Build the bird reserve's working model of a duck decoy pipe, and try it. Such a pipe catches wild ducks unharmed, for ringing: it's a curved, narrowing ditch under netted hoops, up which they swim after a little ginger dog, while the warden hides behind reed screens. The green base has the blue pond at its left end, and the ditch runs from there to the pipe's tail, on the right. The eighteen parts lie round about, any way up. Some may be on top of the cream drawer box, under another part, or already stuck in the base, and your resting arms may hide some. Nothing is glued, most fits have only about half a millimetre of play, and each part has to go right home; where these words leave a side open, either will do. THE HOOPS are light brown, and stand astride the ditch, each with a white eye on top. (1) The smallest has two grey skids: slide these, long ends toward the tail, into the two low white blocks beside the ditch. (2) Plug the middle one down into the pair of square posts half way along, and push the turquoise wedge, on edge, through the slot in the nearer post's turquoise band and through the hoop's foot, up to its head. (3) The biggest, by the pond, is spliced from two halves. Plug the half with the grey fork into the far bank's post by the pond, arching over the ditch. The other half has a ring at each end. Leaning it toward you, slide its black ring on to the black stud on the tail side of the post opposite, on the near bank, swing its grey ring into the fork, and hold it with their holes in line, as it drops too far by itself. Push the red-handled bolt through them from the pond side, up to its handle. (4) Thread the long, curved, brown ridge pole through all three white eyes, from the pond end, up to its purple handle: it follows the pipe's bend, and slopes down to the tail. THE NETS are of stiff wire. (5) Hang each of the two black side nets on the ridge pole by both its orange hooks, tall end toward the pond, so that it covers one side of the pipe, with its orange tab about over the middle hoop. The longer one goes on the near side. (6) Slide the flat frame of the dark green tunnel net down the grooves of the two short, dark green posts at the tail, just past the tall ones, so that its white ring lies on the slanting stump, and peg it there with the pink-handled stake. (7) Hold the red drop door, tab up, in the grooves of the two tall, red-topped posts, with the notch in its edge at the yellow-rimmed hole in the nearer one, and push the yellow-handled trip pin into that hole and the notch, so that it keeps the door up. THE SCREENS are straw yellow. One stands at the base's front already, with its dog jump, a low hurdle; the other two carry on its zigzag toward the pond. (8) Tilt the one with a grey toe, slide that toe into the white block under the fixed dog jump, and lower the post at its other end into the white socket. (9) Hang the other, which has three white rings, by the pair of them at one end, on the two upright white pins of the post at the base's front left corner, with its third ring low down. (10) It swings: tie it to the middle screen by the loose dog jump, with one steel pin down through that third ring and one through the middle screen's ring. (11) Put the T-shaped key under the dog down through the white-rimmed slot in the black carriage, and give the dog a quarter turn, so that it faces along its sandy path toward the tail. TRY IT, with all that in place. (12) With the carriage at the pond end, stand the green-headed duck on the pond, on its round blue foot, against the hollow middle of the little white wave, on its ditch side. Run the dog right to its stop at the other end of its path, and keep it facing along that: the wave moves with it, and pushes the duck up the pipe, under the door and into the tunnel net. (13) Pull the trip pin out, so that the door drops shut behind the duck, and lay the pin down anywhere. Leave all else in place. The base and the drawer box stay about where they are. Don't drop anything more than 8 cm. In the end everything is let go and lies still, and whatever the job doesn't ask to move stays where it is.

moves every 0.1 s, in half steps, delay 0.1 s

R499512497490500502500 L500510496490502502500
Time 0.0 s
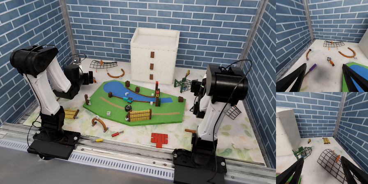C538 R583637446537509593593490464092 L422644483493513599600503506092

R499522493482498505500 L500518491483502504500
R494514489478496506500 L500508485479506504500
R493502486475494507500 L502494481477508503500
R491488485475492507500 L503478482477510503500
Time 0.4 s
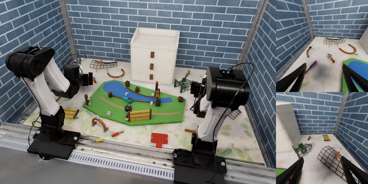C538 R582639443536517592593489466092 L422645480495521598600505504092

R491480485473492506500 L503472482475510502500
R488482482470490509500 L502474479471512503500
R485486478466490509500 L501480472467512505500
R485488474463490510500 L501480468463514506500
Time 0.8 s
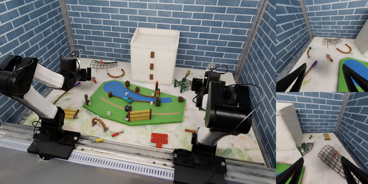C538 R581633441533524591594489469092 L422637478498526596600505501092

R482486471461488509500 L503478464463516506500
R481484463457486510500 L502472460459518504500
R480480461456484511500 L503470453458518506500
R476476455453484512500 L503468447455520504500
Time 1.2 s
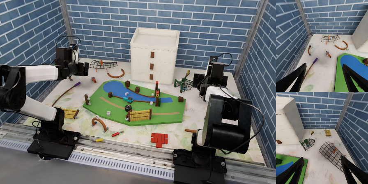C538 R580626437527541587596489475092 L422629474504541591600506494092

R472478449451482513500 L504468441454522506500
R469478441446480514500 L502468435449524506500
R469480436443480515500 L504468430447526506500
R467488431439478515500 L505474424443528506500
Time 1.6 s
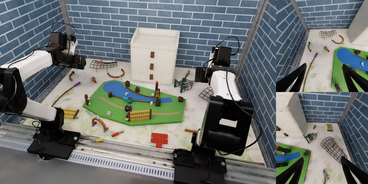C538 R578617432519559578598490483092 L421620468510557581599506484092

R463494425436478518500 L505480419439530506500
R466494428440478518500 L503486423441528505500
R468490434445480517500 L502486429446526503500
R474490449457484514500 L502492444460522502500
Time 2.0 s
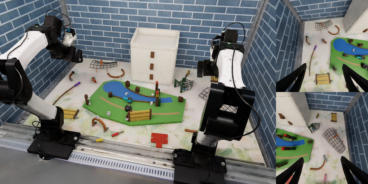C538 R576612425509579560600493493092 L421614461516575564596504472092

R479490463469486511500 L502494460471516501500
R483496473482490507500 L504498471481512498500
R487496479489492504500 L504498480489508500500
R490494487496494505500 L504496486494506498500
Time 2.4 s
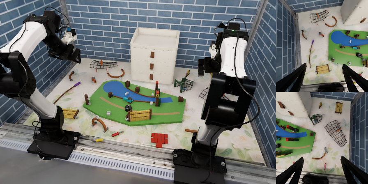C538 R574612421505586550600496497092 L421614456518583554594501467092

R492492492498494504500 L504494491
R493488497 L504492495
R492488499 L503490497
R494490499 L503490499
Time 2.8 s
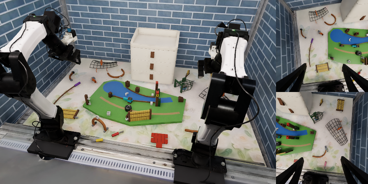C538 R574611421503587549600497499092 L421614455519583552594501465092

R496494500 L503494499
hold
hold
hold
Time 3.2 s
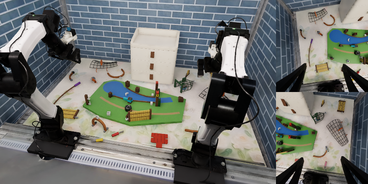C538 R573610421502587550600498500092 L421613455520583552594500465092

hold
hold
R488504517503496499460
R477506534503492497460
R447518558505482498460
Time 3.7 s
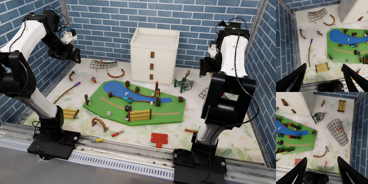C538 R572611422500587550600498503054 L421613455520583552594500465092

R422528573503476499473
R400540574503474499482
R389550570501474498495
R380552555501474498500
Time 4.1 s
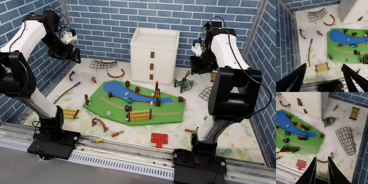C538 R555615432490587548597499524028 L421613455520583552594500465092

R378550550503476497500
R376550535503476497500
R371552527503478497500
R370554513503478499500
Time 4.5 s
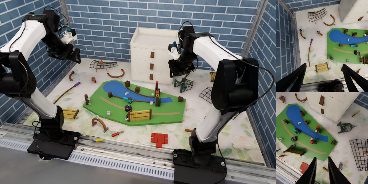C538 R533622436480587545590498543028 L421613455520583552594500465092

R369554504503480499500
R371554490504480500500
R371552481504480500500
R375554467504480500500
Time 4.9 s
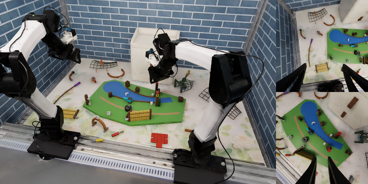C538 R511630433472587539580499559028 L421613455520583552594500465092

R375554461504482500500
R383556449504482500500
R386556442504482500500
R390554433506482501500
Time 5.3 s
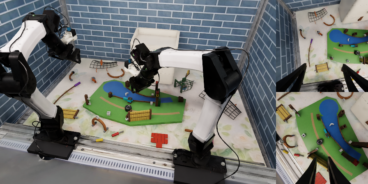C538 R490637423465587534569499573028 L421613455520583552594500465092

R395554426506482501500
R400556419506482502500
R404556415506484502500
R415560415506484502500
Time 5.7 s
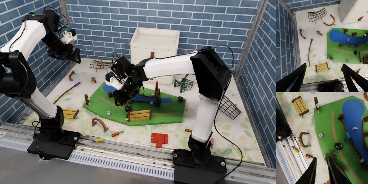C538 R473645408460587528556499583028 L421613455520583552594500465092

R422564418504486502500
R450562445503492499500
R470560469503498497500
R491542492503504497500
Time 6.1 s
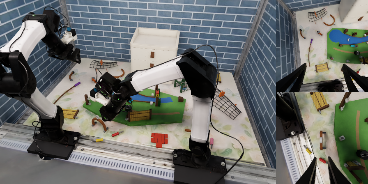C538 R462653396457588523546499589028 L421613455520583552594500465092

R500526500505506498500
R503516503504508500500
R504514502504506500500
R506516501503506497500
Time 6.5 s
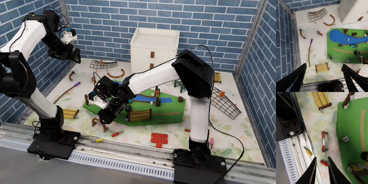C538 R461654396457587523546499589028 L421613455520583552594500465092

R508518501503506497500
R507514499503506497500
R504510500
R502504501
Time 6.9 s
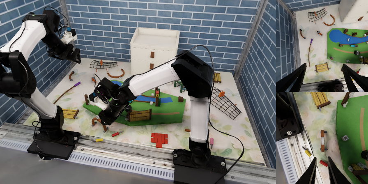C538 R462656396458587525548497588028 L421613455520583552594500465092

hold
hold
hold
hold
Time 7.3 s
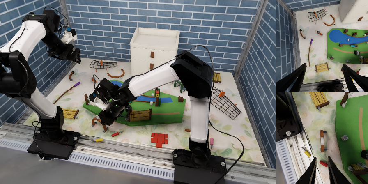C538 R462656396458587527549497587028 L421613455520583552594500465092

R493510506499500502500
R486516512501500503500
R488516512
R489516510
R489512510
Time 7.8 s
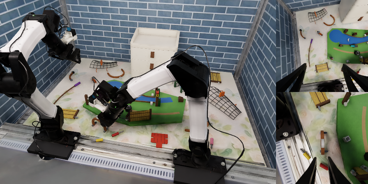C538 R461659397459587527549497587028 L421613455520583552594500465092

R487512510502500505500
R492510509
R494510508
R496508509500500500500
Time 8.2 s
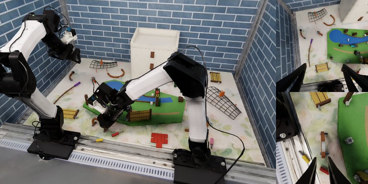C538 R460662397458586527549497587028 L421613455520583552594500465092

R496512509
R498514510
R496506509
R496500509
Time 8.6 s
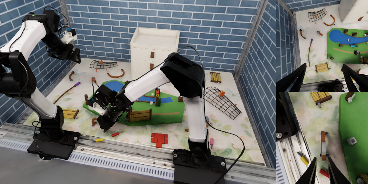C538 R459664398459587527549497587028 L421613455520583552594500465092

R498496510
R499496508
R499498508
R499498506
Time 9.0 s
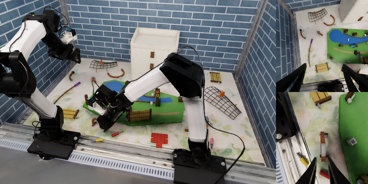C538 R459664398458587527549497587028 L421613455520583552594500465092

R499498506
R498498504
hold
R496498498
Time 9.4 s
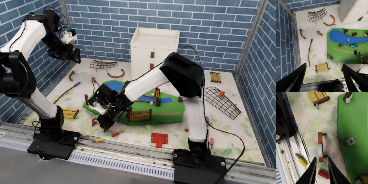C538 R459664399458587527550497586028 L421613455520583552594500465092

R496498498
R496498498
R496496498
R498496499
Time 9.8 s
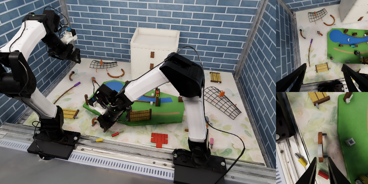C538 R459664399458587527550496587028 L421613455520583552594500465092

R498496499
R498496499
R498496499
R497496501
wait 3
R498496499
hold
hold
R500498500500500500473
R500498500500500500473
R500498500500500500490
R500500500500500500493
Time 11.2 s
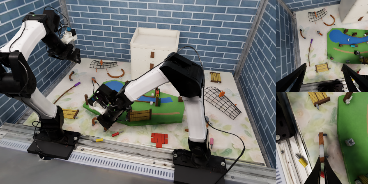C538 R459664399458587527550496587008 L421613455520583552594500465092

R500500500500500500493
R500500500500500500493
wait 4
R508490497498500495493
R516482494497500492493
R521456511497514492493
R527432527497526497493
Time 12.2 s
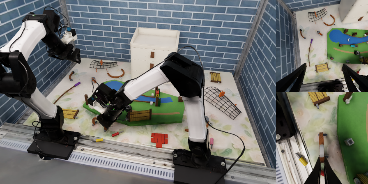C538 R460663399461588526549496587008 L421613455520583552594500465092

R544426565498546499493
R566432600499566502493
R591454618499580497493
R604472617498584495493
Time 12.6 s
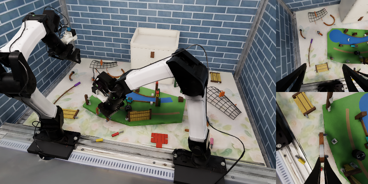C538 R465653412467588534569498572008 L421613455520583552594500465092

R611476607500586496493
R610474602501586498493
R617474597503586497493
R621472592503584497493
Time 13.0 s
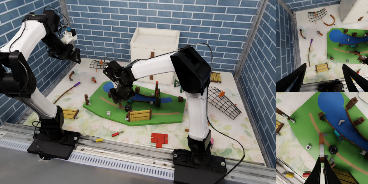C538 R479649429485589544592497538008 L421613455520583552594500465092

R624474586505584498493
R625476585509582500493
R607504566509564500493
R589530547507548499493
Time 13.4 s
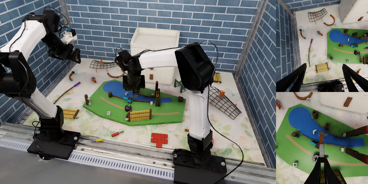C538 R495644444501587550600499501008 L421613455520583552594500465092

R562554523505528498493
R548572505502516496493
R539574495501510494493
R535566494499508493493
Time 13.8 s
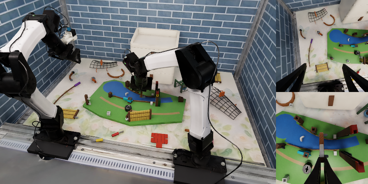C538 R502652446506587549600498491008 L421613455520583552594500465092

R528546497501508494493
R522530499501506494493
R517520501500506496493
R518518499500506496493
